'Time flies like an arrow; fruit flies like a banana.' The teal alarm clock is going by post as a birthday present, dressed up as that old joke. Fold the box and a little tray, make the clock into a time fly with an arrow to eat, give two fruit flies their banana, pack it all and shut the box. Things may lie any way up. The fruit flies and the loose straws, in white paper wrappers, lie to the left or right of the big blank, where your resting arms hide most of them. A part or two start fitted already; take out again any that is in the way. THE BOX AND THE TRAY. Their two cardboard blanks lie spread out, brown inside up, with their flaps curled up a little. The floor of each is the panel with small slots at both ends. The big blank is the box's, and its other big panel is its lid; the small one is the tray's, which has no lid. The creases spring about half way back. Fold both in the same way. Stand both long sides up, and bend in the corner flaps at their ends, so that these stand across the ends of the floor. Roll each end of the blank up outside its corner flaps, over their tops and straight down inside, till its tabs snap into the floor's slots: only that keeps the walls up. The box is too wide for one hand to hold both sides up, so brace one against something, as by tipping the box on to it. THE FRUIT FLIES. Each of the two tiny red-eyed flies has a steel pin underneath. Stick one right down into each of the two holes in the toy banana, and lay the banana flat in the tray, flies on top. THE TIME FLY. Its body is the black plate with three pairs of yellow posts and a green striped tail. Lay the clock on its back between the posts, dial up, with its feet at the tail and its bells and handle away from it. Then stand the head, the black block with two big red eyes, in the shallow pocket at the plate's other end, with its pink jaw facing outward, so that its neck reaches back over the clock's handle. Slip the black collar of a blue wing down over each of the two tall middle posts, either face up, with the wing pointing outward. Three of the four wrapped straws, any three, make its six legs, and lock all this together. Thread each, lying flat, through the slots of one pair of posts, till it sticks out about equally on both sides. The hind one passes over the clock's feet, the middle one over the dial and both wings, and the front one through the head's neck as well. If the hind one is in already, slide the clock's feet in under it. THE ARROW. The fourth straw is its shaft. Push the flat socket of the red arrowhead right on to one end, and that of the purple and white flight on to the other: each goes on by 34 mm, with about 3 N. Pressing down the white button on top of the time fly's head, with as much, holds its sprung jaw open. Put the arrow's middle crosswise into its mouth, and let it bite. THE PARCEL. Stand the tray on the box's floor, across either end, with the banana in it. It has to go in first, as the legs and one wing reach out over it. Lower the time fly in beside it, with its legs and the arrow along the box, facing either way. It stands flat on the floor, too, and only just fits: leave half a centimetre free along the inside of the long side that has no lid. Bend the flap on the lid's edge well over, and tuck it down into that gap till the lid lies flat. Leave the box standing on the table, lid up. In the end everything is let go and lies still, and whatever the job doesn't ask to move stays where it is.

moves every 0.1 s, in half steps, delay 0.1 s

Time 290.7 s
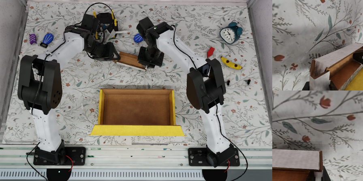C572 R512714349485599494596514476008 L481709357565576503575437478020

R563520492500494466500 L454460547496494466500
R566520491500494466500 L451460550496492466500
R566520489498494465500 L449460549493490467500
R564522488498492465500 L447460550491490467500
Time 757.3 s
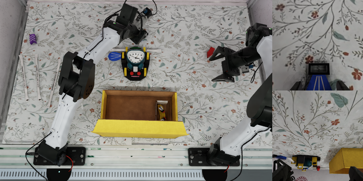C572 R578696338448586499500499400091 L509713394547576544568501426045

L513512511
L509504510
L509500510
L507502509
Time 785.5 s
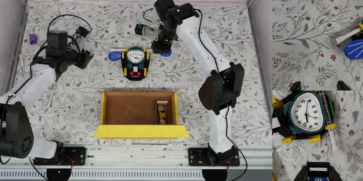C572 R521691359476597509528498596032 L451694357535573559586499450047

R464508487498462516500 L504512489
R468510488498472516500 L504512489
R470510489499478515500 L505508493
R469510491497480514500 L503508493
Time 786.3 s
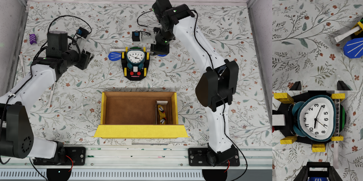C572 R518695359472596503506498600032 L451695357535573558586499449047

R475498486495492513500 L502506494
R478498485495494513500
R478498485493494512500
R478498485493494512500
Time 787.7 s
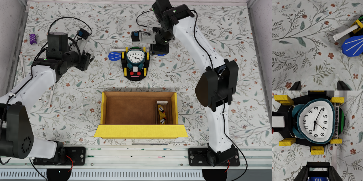C572 R517696359470595504503497600032 L451696356537573557585498448047

R483514494495496513500
R484518496495496513500
R485510499498498512500
R487512499497498514500
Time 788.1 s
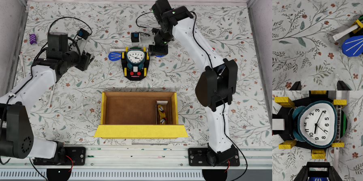C572 R516697359467594503502498600032 L451696356537573557585498448047

R489516500497498514500
R490512498498498512500
R492504499498498510500
R490498498498498510500
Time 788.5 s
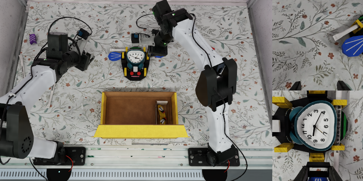C572 R516700360465594503502498600032 L451696356537573557585498448047

R491496496496498509500
R491496495496498509500
R491496495496498509500
R493496495496498509500
R494496493495498507500
R494496493495498507500
R494496493495498507500
R493496495497498507500
R493496495497498507500
R493496495497498507500
R493496495497498507500
R493496495497498507500
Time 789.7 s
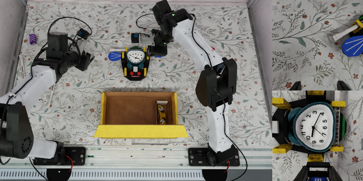C572 R515700360464593503502497600032 L451696356537573557585498448047

R493498495495500507500
R496498494495500507500
R495498496496500505500
R495498496496500505500
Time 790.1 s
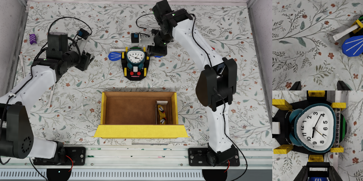C572 R515700360463593503502498600032 L451696356537573557585498448047

R495498496
R494498498
R494498498
R494498498
R494498498
R494498498
R496496499
R498496499
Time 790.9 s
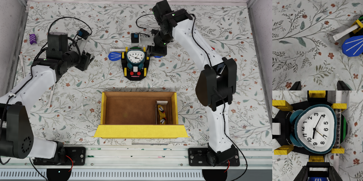C572 R514700360463593502502499600032 L451696356537573557585498448047

R498496499
R498496499
R498496499
R498494499
R499500497
R499504497
R499510497
R500516496
R500516494
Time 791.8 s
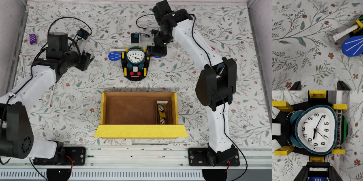C572 R514701360462592501502499600032 L451696356537573557585498448047

R500516496
R499514497
R501514498
R501510498
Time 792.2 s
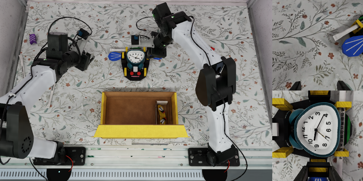C572 R514704359462592501501500600032 L451696356537573557585498448047

R501504498
hold
hold
hold
hold
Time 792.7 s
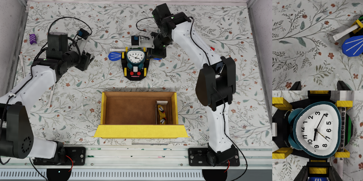C572 R514704359462592501501500600032 L451696356537573557585498448047

hold
hold
R501494498
R500494500
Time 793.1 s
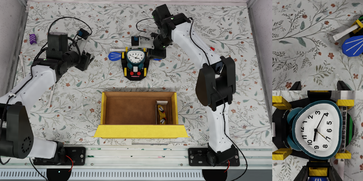C572 R514705359462592501501500600032 L451696356537573557585498448047

R500492500
R500492500
R500492500
R500498500
R500504500
R500504500
R500506500
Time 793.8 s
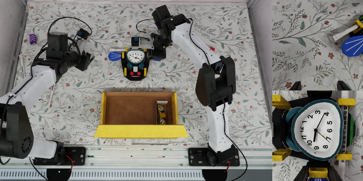C572 R514707359461592501501500600032 L451696356537573557585498448047

R501508503
R502508501
hold
hold
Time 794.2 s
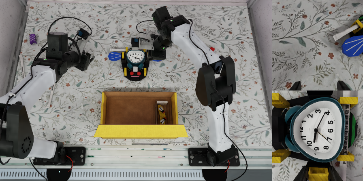C572 R514708359461592501501500600032 L451696356537573557585498448047

hold
hold
hold
hold
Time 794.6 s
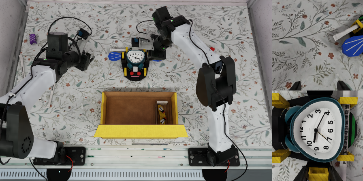C572 R514708359461592501501500600032 L451696356537573557585498448047

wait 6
R502502501500500500490
hold
R500500500500500500514
R500500500500500500509
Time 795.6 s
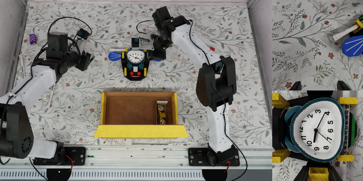C572 R514708359461592501501499600032 L451696356537573557585498448047

R499498502500500500506
R498494506
R498492506
R498492506
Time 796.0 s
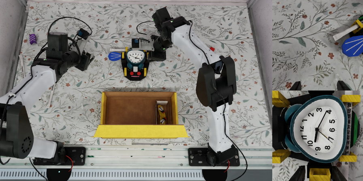C572 R514709359461592501501500600041 L451696356537573557585498448047

R498492506
R498492506
R498492506
R498492506
R498492506
R498492506
R498492506
R498492506
R498492506
R497482507504500501500 L483478487497496503500
R497472507507500503500 L467456475494492504500
R497468507507500503500 L461448472493490506500
R498464506507500503500 L448462463490488509495
R498454506511500504500 L438488455485486511495
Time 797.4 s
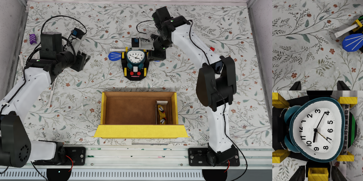C572 R514708359461592501501499600041 L447690353534574558587498451046

R497446507513500505500 L431510446481484512500
R502434507512500507500 L428518436478482513500
R504430506511500506500 L431526429478484513500
R509432505509500505500 L433528428476484512500
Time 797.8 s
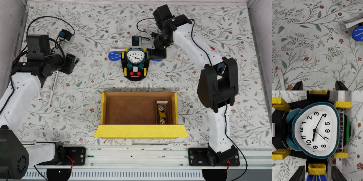C572 R514705360460592504502497600041 L438687348527577558591500458042

R506444502507500503500 L435526424477484510493
R501456498506498502500 L437526423475484510493
R497466497506498502500 L442526420475486510500
R497470497506498502500 L444524417474486507500
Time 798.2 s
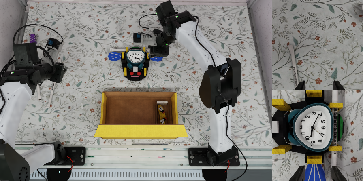C572 R516700360460591505503495600041 L426689337517583554595501469036

R496472499506498502500 L445526413474486507500
R496472499506498502500 L449526414474486507500
R496472499506496502500 L453526409472488506493
R496472499506496502500 L459526412471488504493
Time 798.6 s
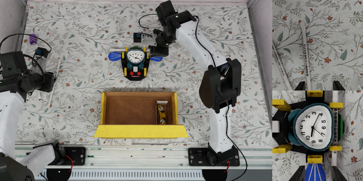C572 R516700360460591505503496600041 L417690326510587549597501478034

R496472500507498503500 L464526416473490503500
R496472500507498505500 L476524429476494502500
R496474500507498505500 L485532443478496500500
R496474499506498502500 L492536454480498501500
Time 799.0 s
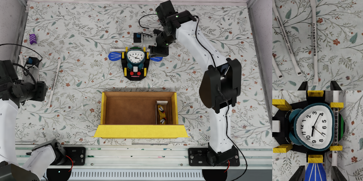C572 R516700360460591505503496600041 L411692317506590543599501484029

R496474499506498502500 L493538461483498500500
R496474499505498504500 L493532467487498501500
R496474500507498505500 L494526472489500500500
R496472500507498503500 L494522476491500501500
